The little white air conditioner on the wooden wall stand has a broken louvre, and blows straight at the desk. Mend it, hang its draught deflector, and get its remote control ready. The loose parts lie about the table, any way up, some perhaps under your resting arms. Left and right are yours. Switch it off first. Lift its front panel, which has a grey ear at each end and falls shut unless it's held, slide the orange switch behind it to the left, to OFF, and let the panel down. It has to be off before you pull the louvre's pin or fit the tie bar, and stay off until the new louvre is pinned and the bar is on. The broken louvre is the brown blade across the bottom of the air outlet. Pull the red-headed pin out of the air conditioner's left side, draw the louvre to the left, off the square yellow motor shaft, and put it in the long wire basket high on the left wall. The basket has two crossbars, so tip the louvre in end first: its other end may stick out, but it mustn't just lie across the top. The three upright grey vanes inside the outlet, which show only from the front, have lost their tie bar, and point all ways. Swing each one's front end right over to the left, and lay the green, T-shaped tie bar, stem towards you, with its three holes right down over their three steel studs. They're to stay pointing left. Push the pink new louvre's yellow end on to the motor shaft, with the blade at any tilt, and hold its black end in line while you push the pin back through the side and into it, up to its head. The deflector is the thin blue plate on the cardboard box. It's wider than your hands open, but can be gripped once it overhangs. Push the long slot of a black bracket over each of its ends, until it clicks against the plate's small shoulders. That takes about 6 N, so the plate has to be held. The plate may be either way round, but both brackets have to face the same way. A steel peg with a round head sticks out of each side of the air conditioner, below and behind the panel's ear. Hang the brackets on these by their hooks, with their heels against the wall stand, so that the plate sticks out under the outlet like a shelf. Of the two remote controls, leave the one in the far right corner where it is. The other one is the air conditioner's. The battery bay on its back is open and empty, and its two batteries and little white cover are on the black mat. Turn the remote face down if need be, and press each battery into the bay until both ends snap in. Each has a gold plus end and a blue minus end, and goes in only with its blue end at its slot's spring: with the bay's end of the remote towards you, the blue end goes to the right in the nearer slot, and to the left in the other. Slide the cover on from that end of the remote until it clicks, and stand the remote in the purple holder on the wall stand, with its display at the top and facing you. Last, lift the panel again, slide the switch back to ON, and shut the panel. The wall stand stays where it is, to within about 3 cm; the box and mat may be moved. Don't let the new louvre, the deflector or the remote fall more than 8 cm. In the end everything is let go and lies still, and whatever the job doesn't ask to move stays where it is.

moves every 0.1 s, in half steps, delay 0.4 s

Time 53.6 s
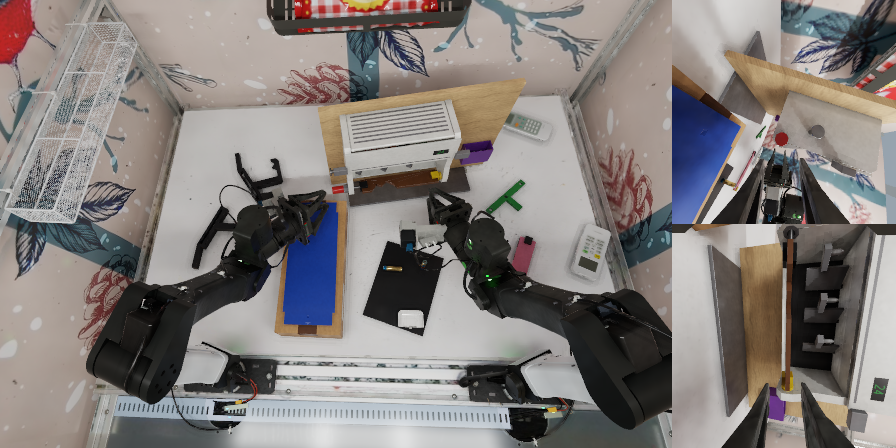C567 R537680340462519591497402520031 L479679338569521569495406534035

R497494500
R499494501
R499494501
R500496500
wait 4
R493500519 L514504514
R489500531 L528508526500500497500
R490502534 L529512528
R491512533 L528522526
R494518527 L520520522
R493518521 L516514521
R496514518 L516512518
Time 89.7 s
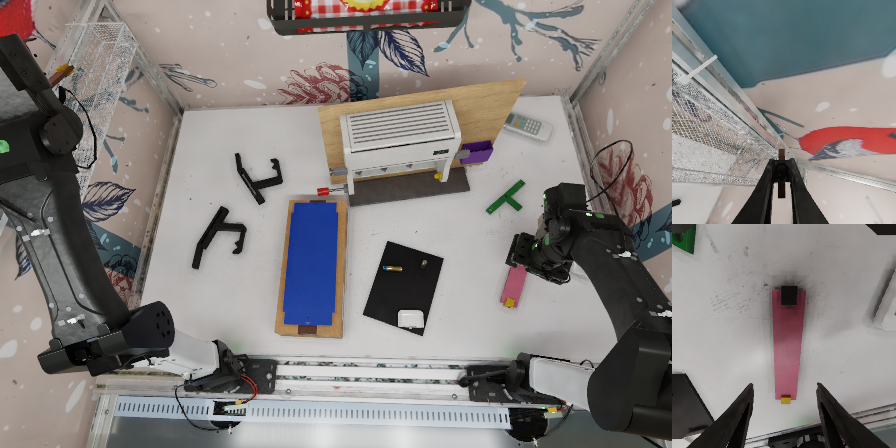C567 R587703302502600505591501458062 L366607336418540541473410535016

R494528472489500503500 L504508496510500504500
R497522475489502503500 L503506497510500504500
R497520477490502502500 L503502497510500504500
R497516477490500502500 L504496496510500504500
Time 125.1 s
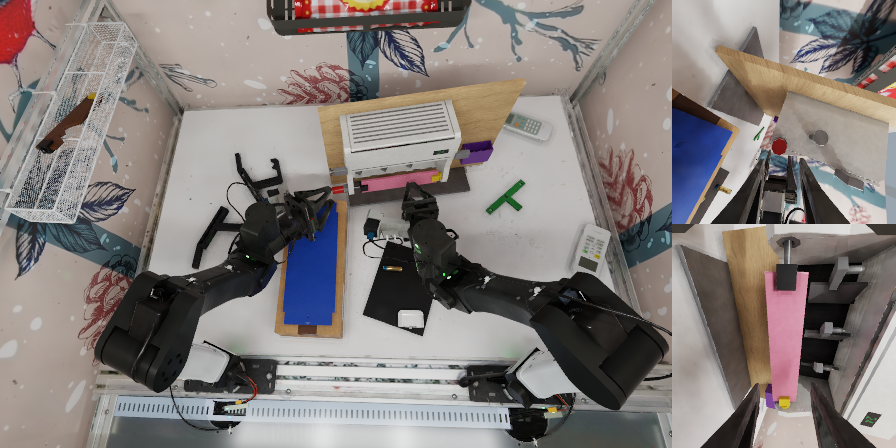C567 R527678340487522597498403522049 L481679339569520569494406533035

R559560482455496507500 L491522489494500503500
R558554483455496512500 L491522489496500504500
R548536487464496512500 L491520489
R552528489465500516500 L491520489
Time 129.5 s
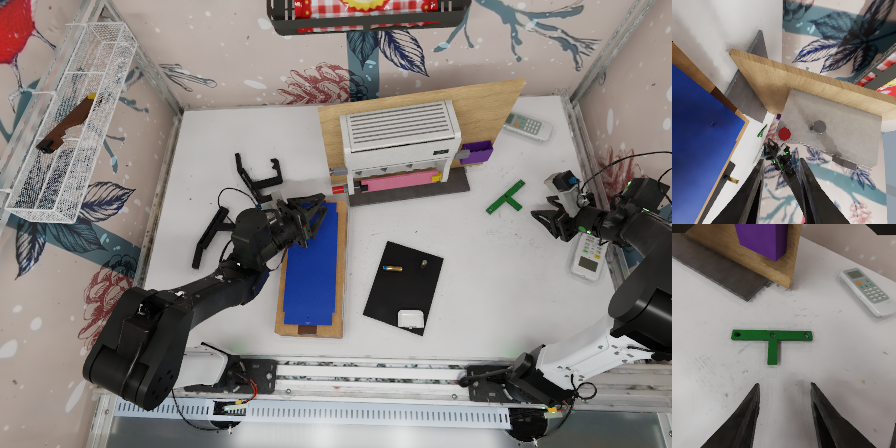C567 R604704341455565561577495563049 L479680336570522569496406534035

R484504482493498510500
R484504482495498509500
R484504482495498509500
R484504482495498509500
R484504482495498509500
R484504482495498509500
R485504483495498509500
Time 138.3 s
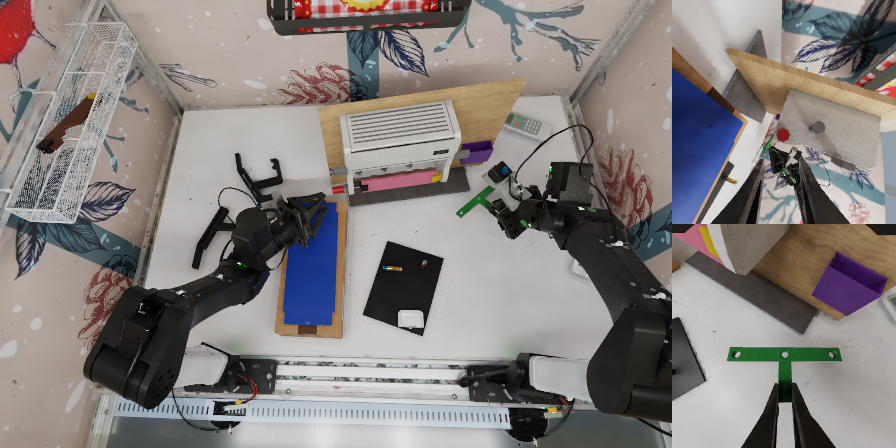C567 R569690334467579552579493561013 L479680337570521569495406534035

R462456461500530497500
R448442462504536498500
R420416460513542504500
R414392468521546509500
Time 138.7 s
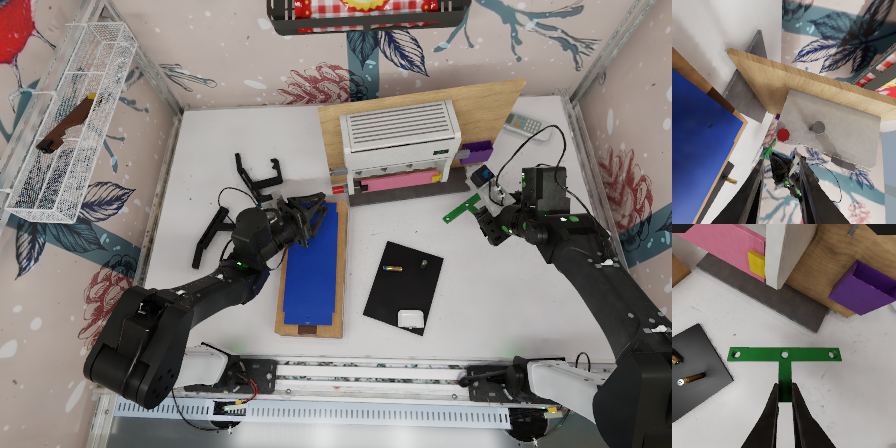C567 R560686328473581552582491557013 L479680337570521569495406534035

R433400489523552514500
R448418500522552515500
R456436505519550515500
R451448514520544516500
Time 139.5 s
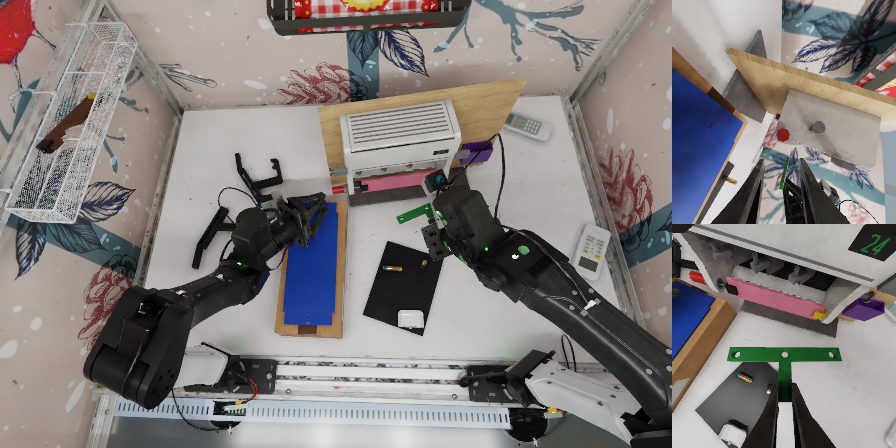C567 R532669319484576563594492533013 L479680337570521569495406534035

R454458537525528518500
R451462537523522516500
R463466545522518515500
R482464551520516514500
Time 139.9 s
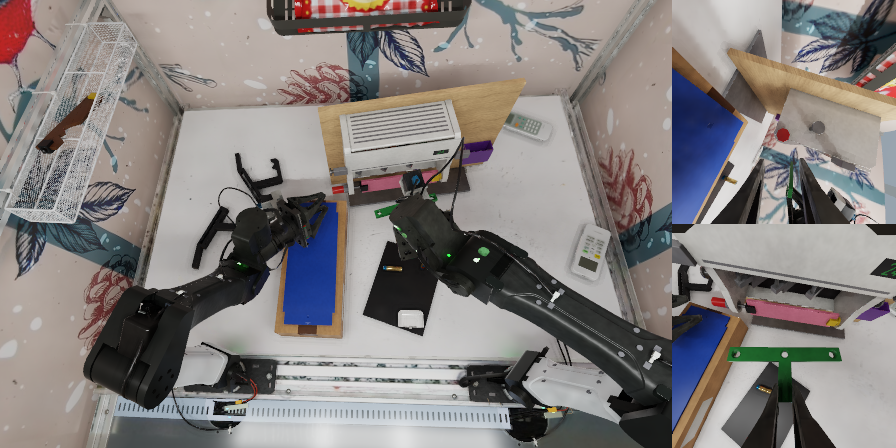C567 R523667320488572568597495522013 L479680337570521569495406534035

R489460550519514512500
R493460545517510511500
R498462545514510511500
R501464542513508510500
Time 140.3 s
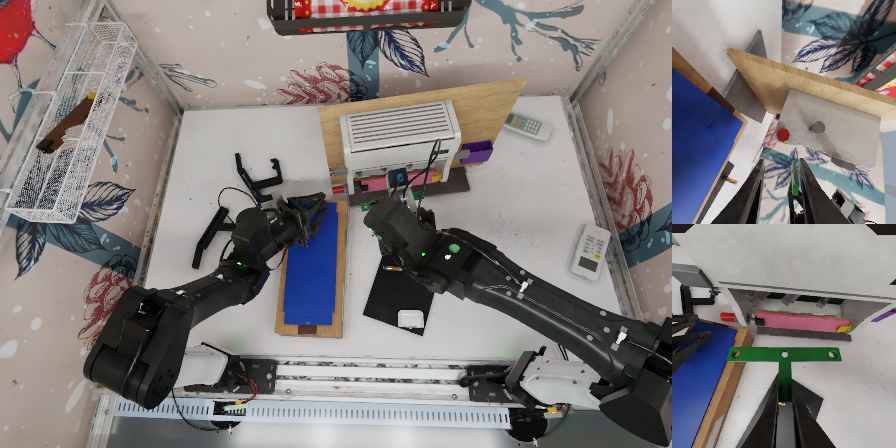C567 R516668323490569571598496517013 L479680337570521569495406534035

R500466541513506510500
R498468537512504508500
R497468533512504508500
R496472524510502507500
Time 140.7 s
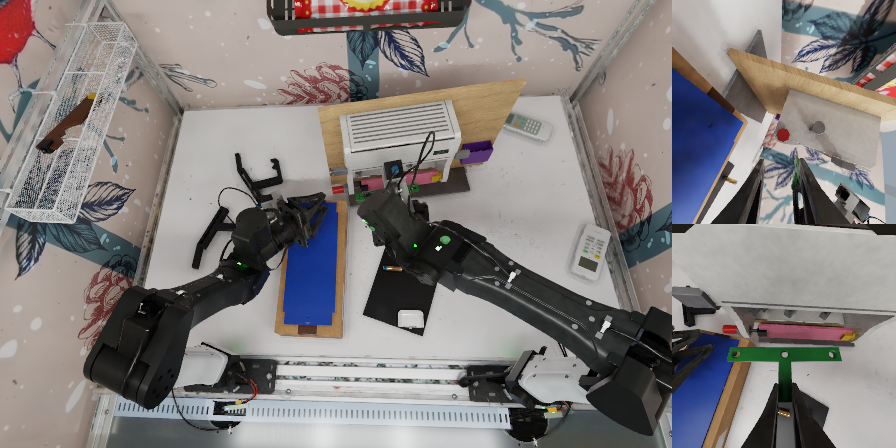C567 R514667327491568573599498514013 L479680337570521569495406534035

R499476516510502507500
R500476514509502505500
R500476514509502505500
R502476513509502505500
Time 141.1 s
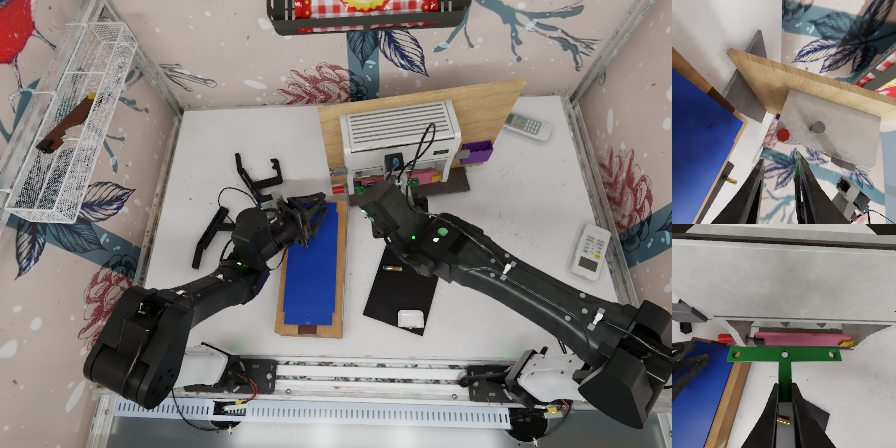C567 R514667330492568573599498513013 L479680337570521569495406534035

R502476513509502505500
R502476513509502505500
R502476513509502505500
R502476513509502505500
R502478513509502505500
R502480510509502505500
R502482507507502504500
R502484504506502503500
R503486503
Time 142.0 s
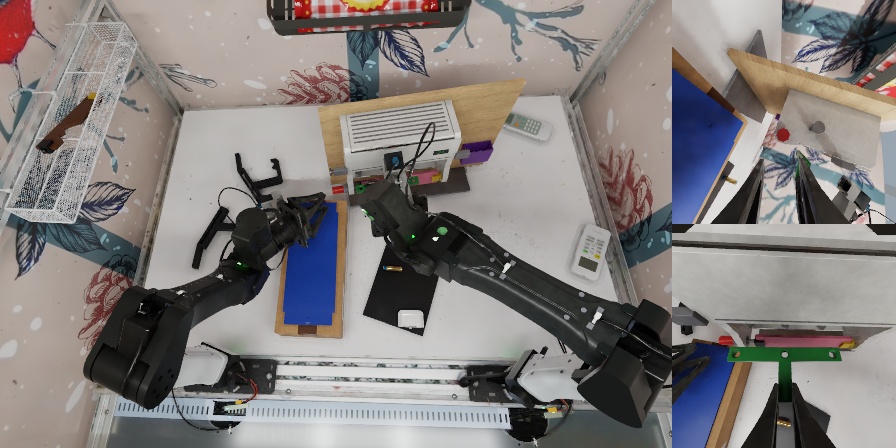C567 R514666331492566574599499513013 L479680337570521569495406534035

R504488501
R504488501
R504486501
R504488501
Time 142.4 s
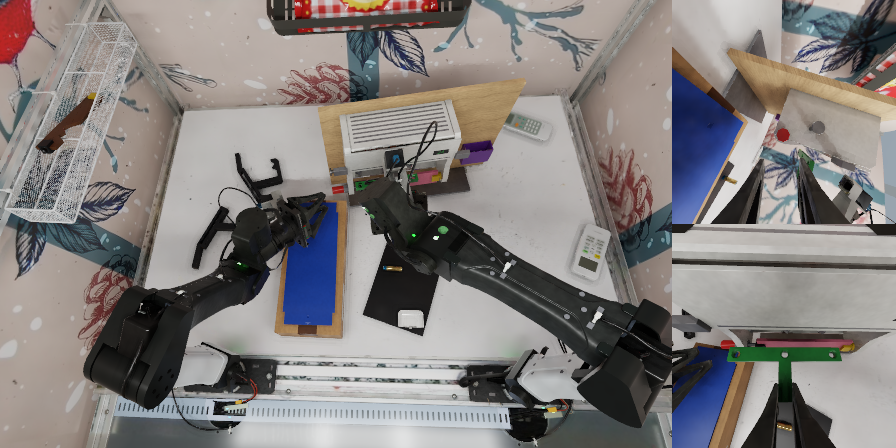C567 R514666332491566575599499513013 L479680337570521569495406534035

R504488501
R504488501
R504488501
R504488501
R504488501
R504488501
R503490500
R503492500
R503494500
R501496499
R501496499
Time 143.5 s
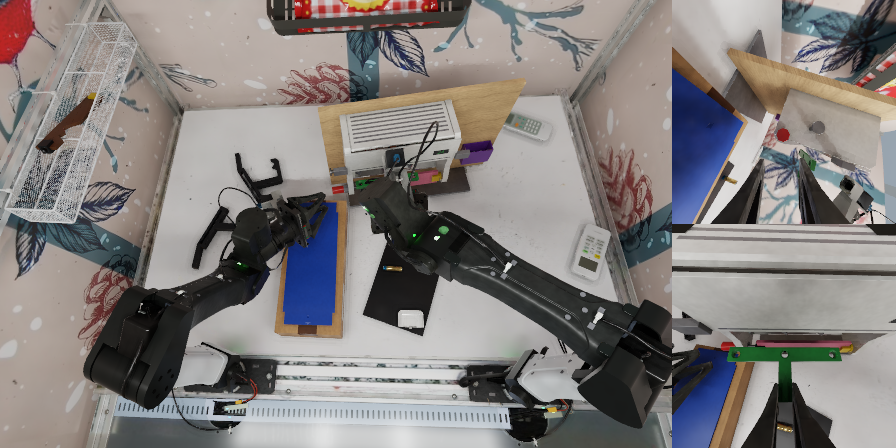C567 R514665332491565576599499512013 L479680337570521569495406534035

R501496499
hold
hold
hold
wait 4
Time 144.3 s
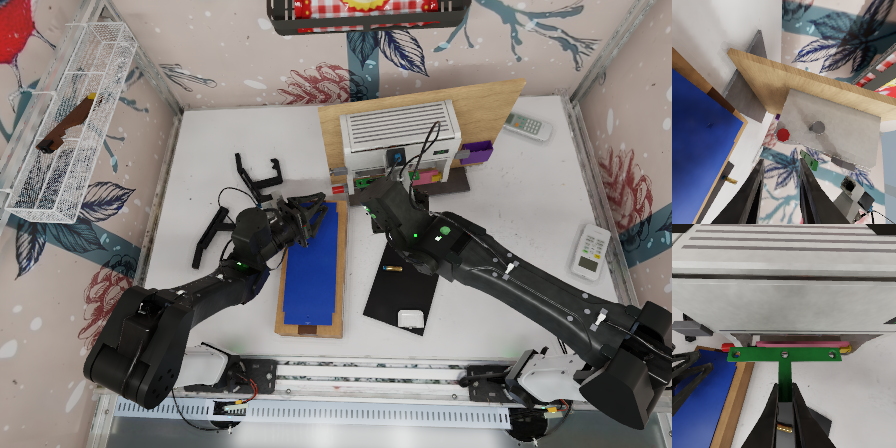C567 R514664332491564576599500512013 L479680337570521569495406534035

R499500507
R499498513
R497498511
R498498517
R495500520
R492500523
R489504526
R488510519
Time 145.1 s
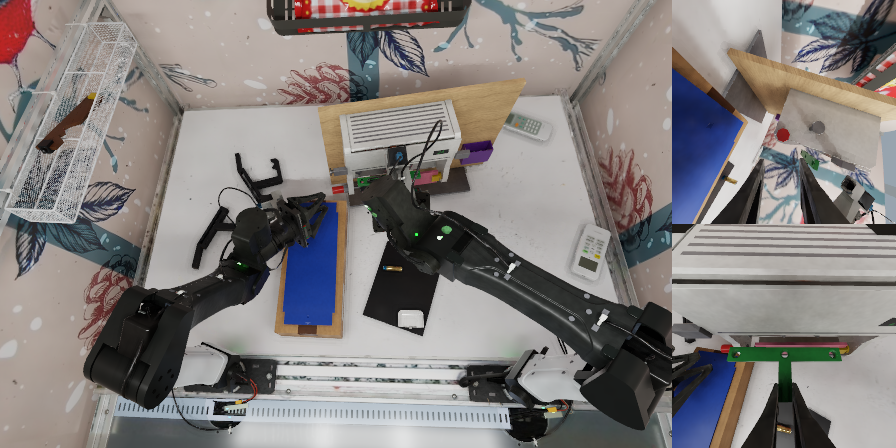C567 R515664332492564577599500511013 L479680337570521569495406534035

R489514512
R489514506
R489514506
R489514506
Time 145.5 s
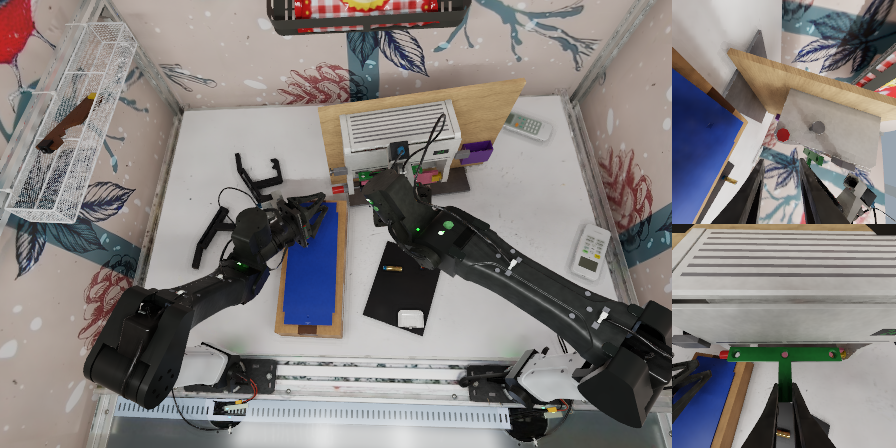C567 R515662335493563577599500510013 L479680337570521569495406534035

R489514506
R489514506
R489514506
R490514504
R490514504
R490512504
R492510506
R492510506
R490510504
R490510504
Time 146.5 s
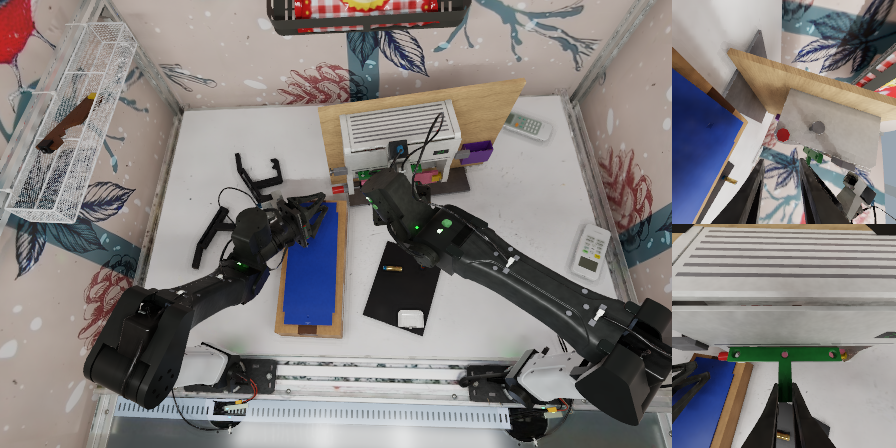C567 R515663335492563577599499510013 L479680337570521569495406534035

R490510504
R490510504
R490510504
R490510504
R492508503
R494502503
R499496501
R499496501
R499496501
R499496501
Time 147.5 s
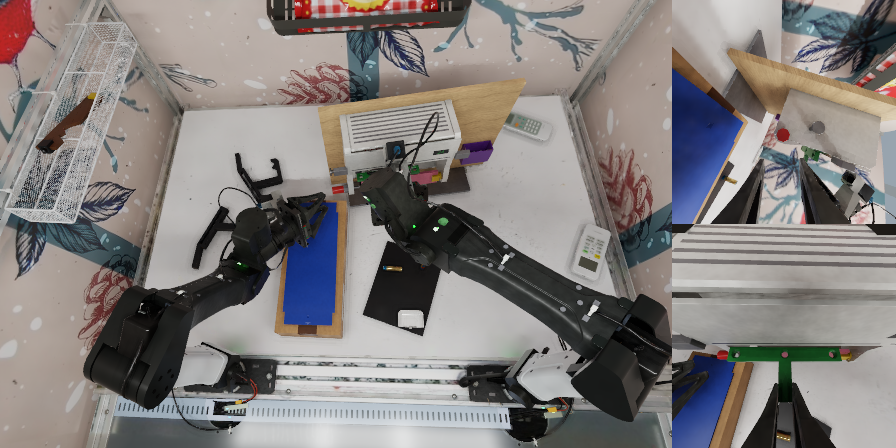C567 R514665336492564576599499511013 L479680337570521569495406534035

R499496501
hold
hold
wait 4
R500500506
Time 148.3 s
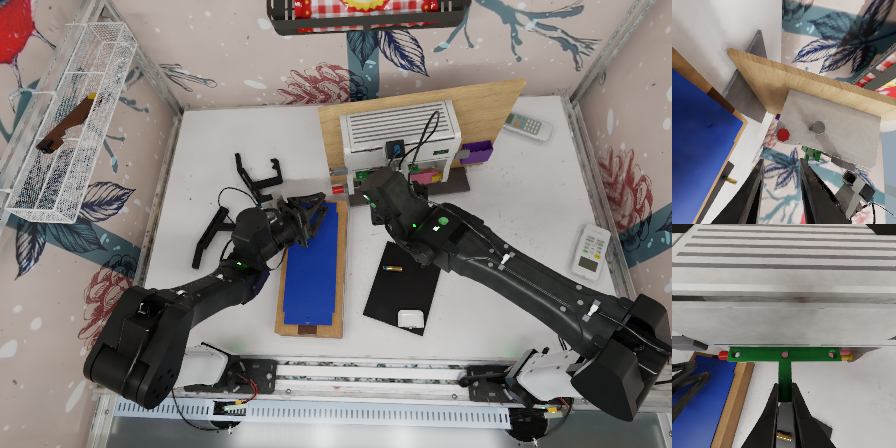C567 R514664336491564576599500512013 L479680337570521569495406534035

R497498511
R499498516
R498498517
R498500514
R496500516
R496500516
R496500516
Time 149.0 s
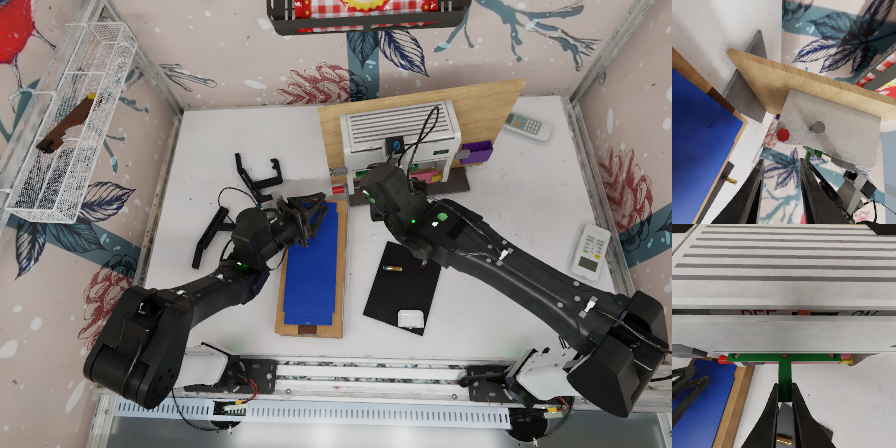C567 R514664338492564576599500511013 L479680337570521569495406534035

R498500514
R498500514
R499500510
R497500506
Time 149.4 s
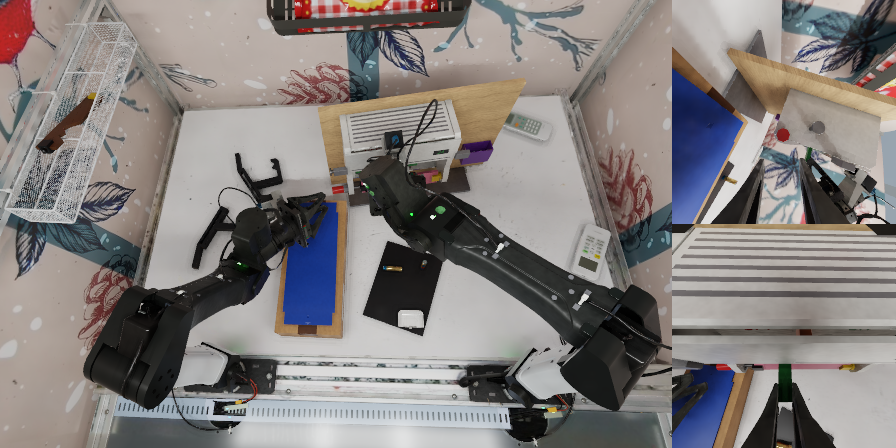C567 R514664341492564576599500511013 L479680337570521569495406534035

hold
hold
hold
R500510497
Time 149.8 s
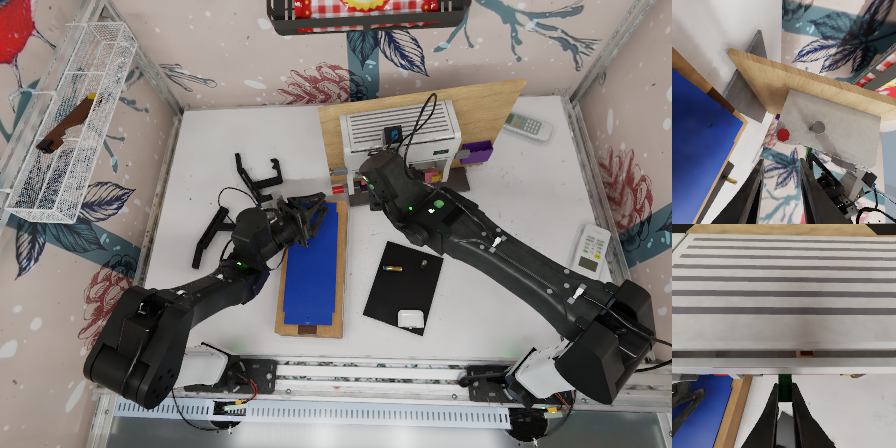C567 R514664343492564576599500511013 L479680337570521569495406534035

R503522494497500497500
R503528494
R505534491
R505540491496500496500
R507542490496500496500
R505540491496500496500
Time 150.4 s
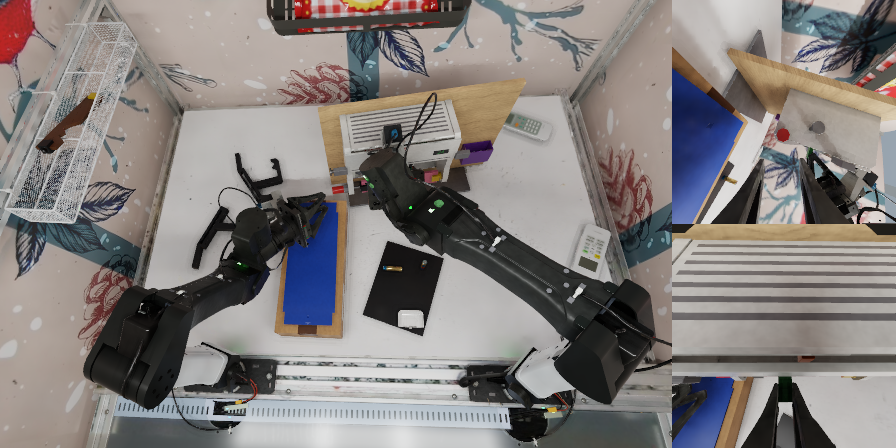C567 R513663343491563577599500511013 L479680337570521569495406534035

R505538491
R505538491
R505540491496500496500
R504532493
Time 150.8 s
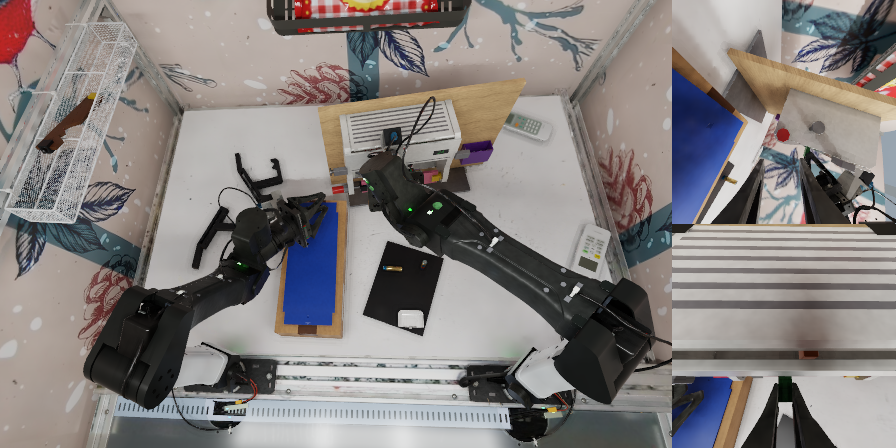C567 R513666343491564577599500511013 L479680337570521569495406534035

R500526494497500497500
R500526494
R501526496
R501526496
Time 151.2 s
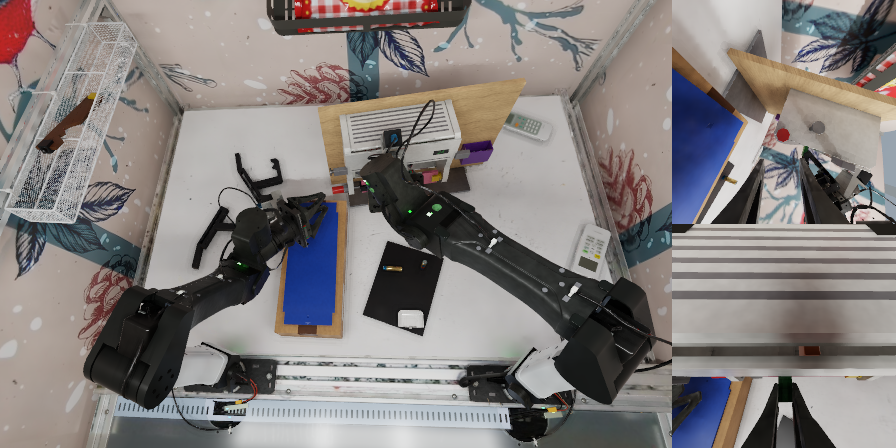C567 R513666343491563577599500511013 L479680337570521569495406534035

R500526494
R501526496
R501526496
R501526496
R500526494
R500526494
R501526496
R501526496
R501526496
R501526496
R501524493
R503522491499500499500
R503526491
R503530491497500497500
R501528493
R501528493494498497500
R501528493494500497500
R501528493494498497500
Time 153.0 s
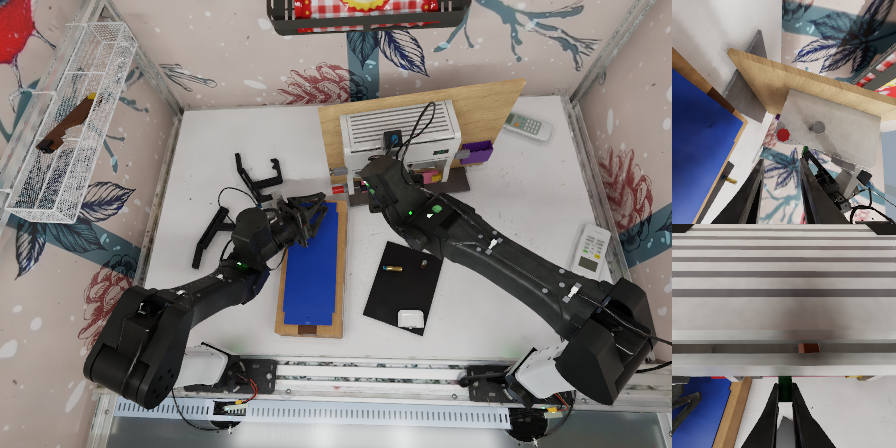C567 R513666343491562578599501511013 L479680337570521569495406534035

R501528493494498497500
R501528493494498497500
R501528493494498497500
R501528493494498497500
R501528493494498497500
R501528493494498497500
R501528493494498497500
R501528493493498496500
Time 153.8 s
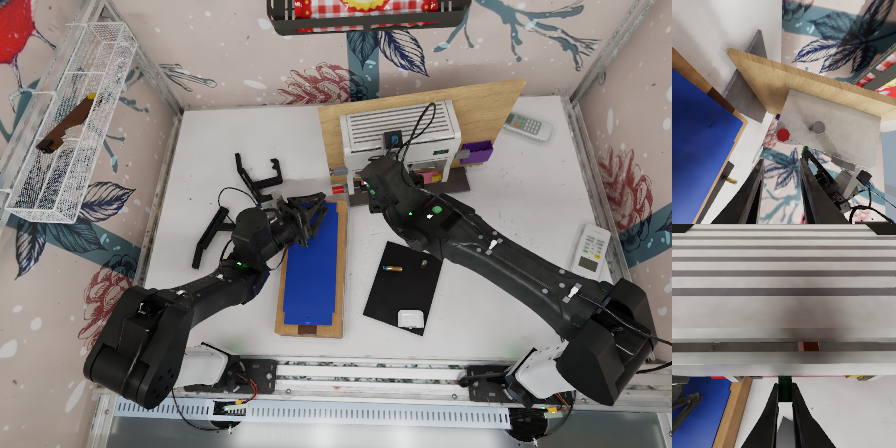C567 R513666343491562578599501511013 L479680337570521569495406534035

R501528493493498496500
R503526491494498497500
R501524490
R501528490494498497500
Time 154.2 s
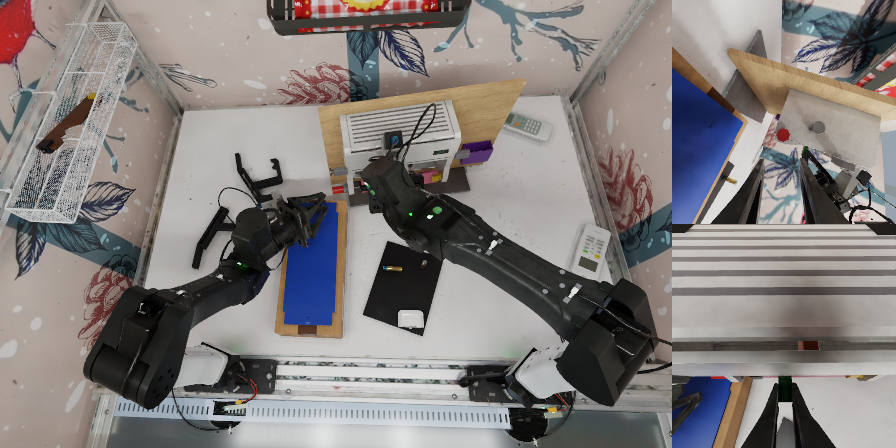C567 R513666343491562578599501511013 L479680337570521569495406534035

R501530490493498496500
R503530491493498496500
R501530490493498496500
R501530490493498496500
R501530490493498496500
R503530491493498496500
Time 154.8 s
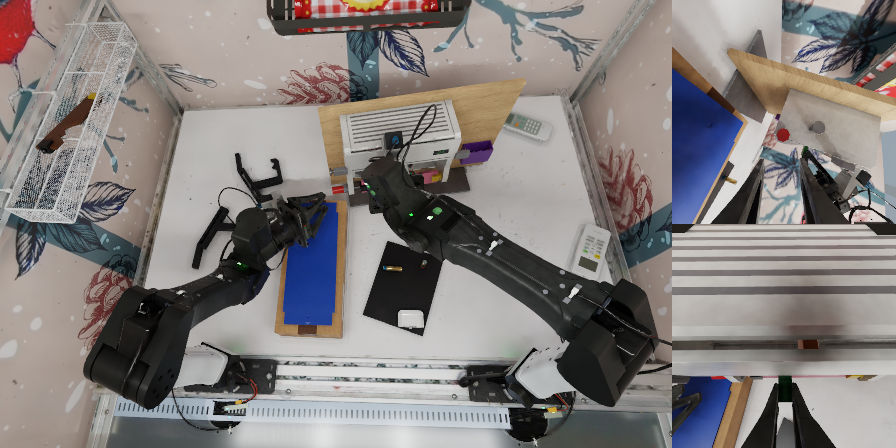C567 R513666343491561578599501511013 L479680337570521569495406534035

R501530490493498496500
R501530490493498496500
R501530490493498496500
R501530490493498496500
R501530490493498496500
R501530490493498496500
R503530491493498496500
R503530491493498496500
R503528489493498496500
R503526489494498497500
R503530489493498496500
R503532489491498495500
R503532489491498495500
R503532489491498495500
R503532489491498495500
R503532489491498495500
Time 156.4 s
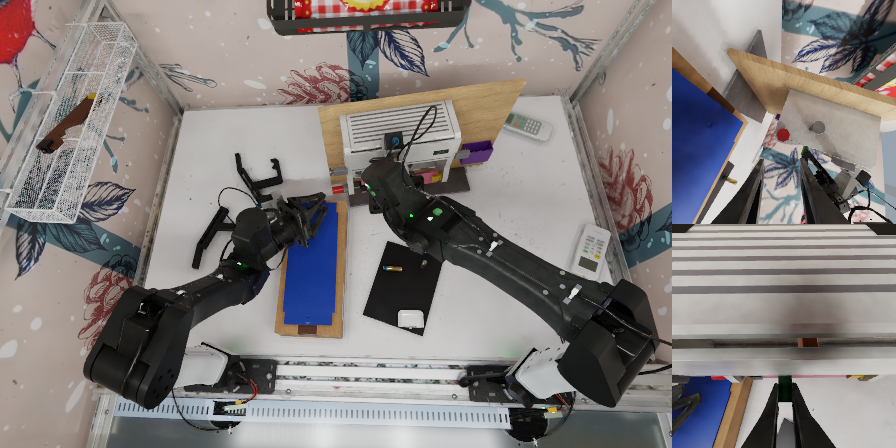C567 R513666343490561579599502511013 L479680337570521569495406534035

R503532489491498495500
R503532489491498495500
R503530489491498495500
R503530489491498495500
R503530489491498495500
R503530489491498495500
R503530489491498495500
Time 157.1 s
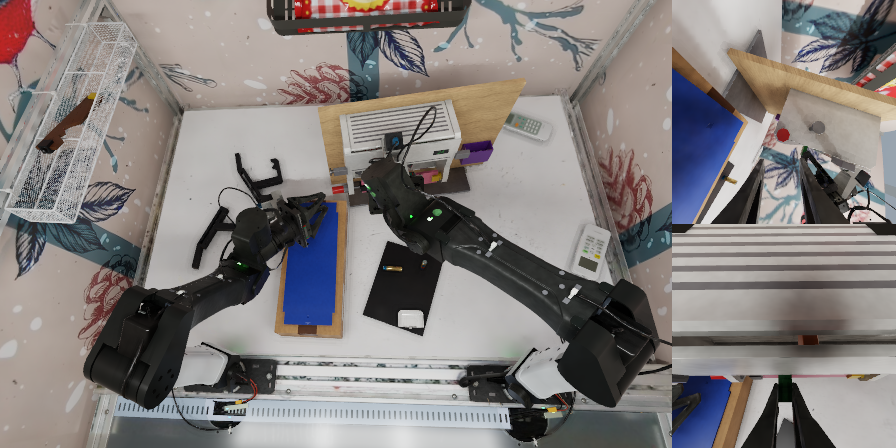C567 R513667343490561579599502511013 L479680337570521569495406534035

R503530489491498495500
R503530489491498495500
R503530489491498495500
R504530490491498495500
R504530490491498495500
R503528489493498496500
R503526489494498497500
R503528489493498496500
R504532487490498493500
R504530487490498493500
R504530487490498493500
R504532487490498493500
R504530487490498493500
R504530487490498493500
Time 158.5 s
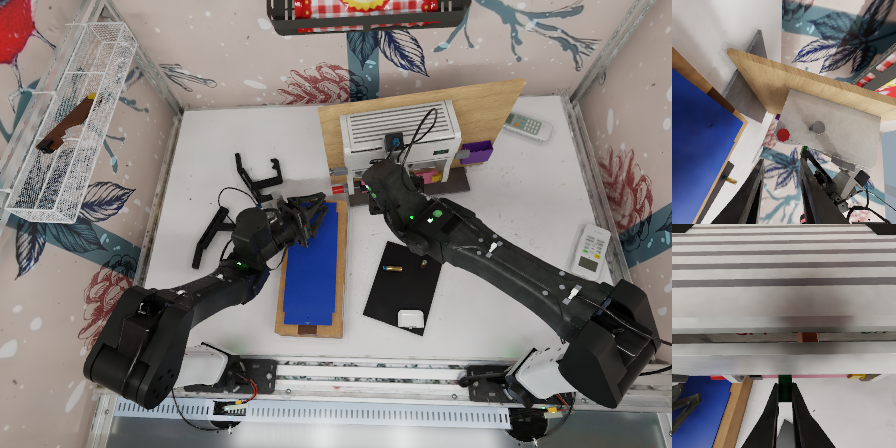C567 R513667343490560579599502511013 L479680337570521569495406534035

R504530487490498493500
R504530487490498493500
R504530487490498493500
R505530489490498493500
R505516491493500496500
R507514490493500496500
R505516489493500496500
R505514489494500497500
R507514490493500496500
R507516490491500497500
R507516490491500497500
R504516490493500496500
R505514489493500496500
R505514489493500496500
R503508494494500497515
R499502499496500499515
R500496503496502499511
R499484507
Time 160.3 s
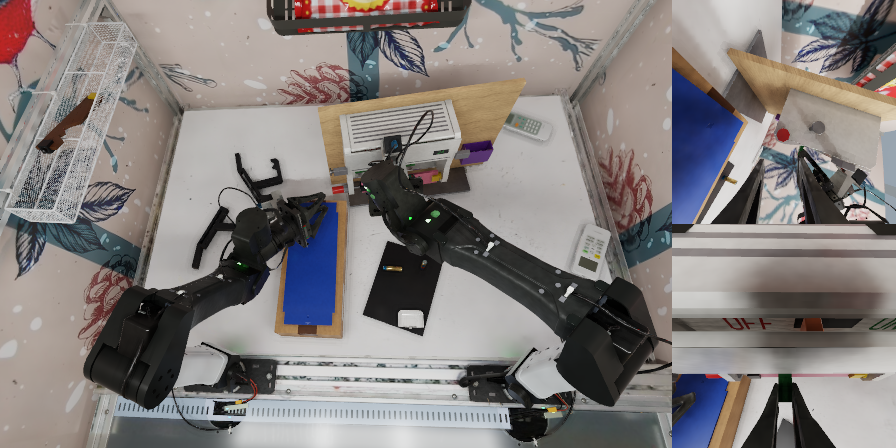C567 R513669343491561578599500511013 L479680337570521569495406534035

R500486503
R503492497
R504494496
R504492496
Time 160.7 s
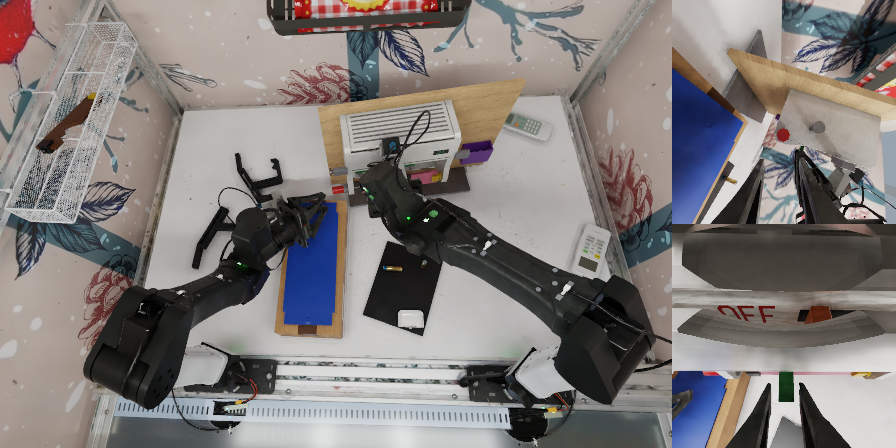C567 R513670343491563577599500512027 L479680337570521569495406534035

R506494497
R506494497
R506494497
R506494497
R506494497
R506494497
R504494496
R504494496
R506494497
R506494497
R506494497
R509494467497502497540
R513494437496502496540
R517494442498502496536
R524486434500504497515
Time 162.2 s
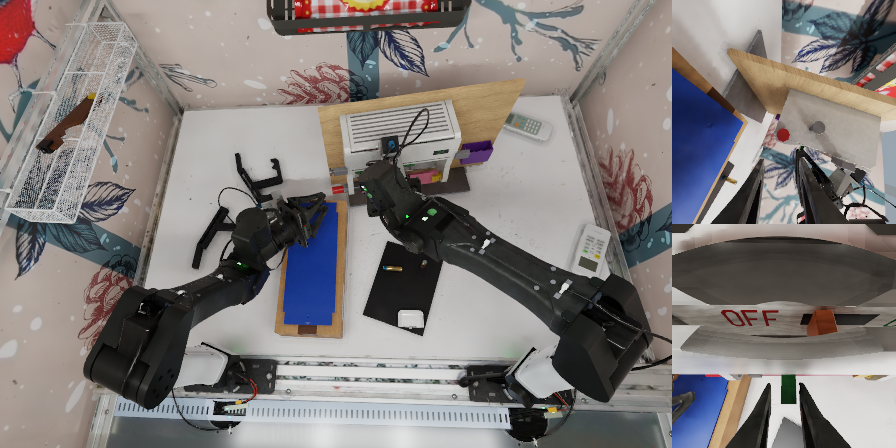C567 R513670343491563577599500512027 L479680337570521569495406534035

R531468441506508500508
R554466446504514498500
R572470453503518497500
R577478468503520494500
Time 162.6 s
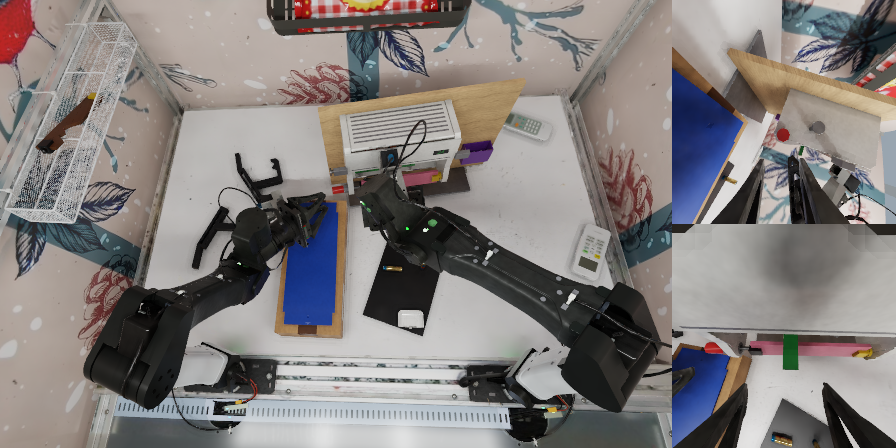C567 R514674334492569572599497513081 L479680337570521569495406534035

R584490475498520493500
R590494484496520490500
R600496485493522490500
R570490490497514494500
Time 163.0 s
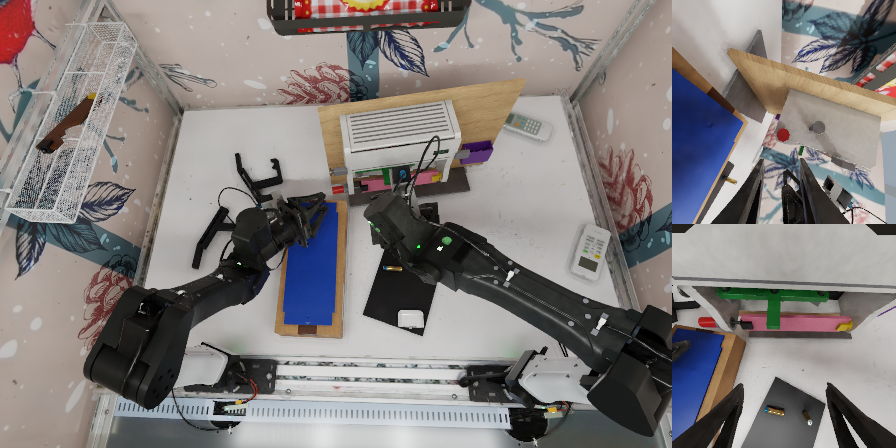C567 R521673324497572570599495510081 L479680337570521569495406534035

R569492488497512494500
R573496487496512496500
R589500485493514496500
R568496490496508496500
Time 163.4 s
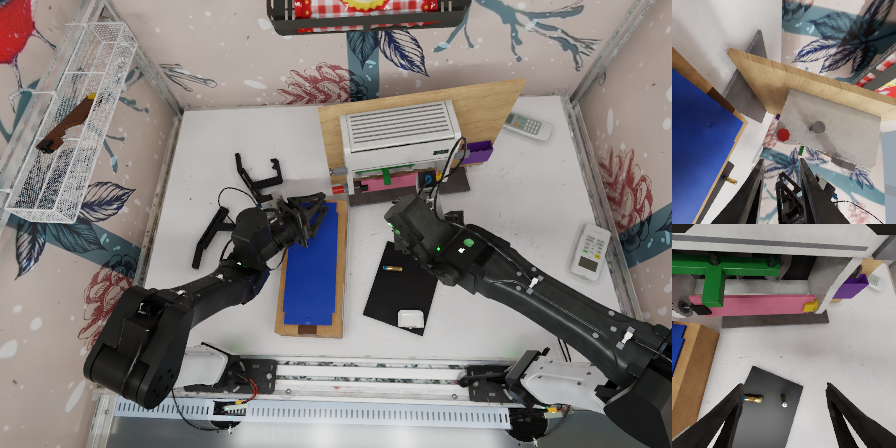C567 R534675321508576564599490500081 L479680337570521569495406534035

R563496488494506497500
R566500488493506496500
R583504485490510496500
R563498488494506497500
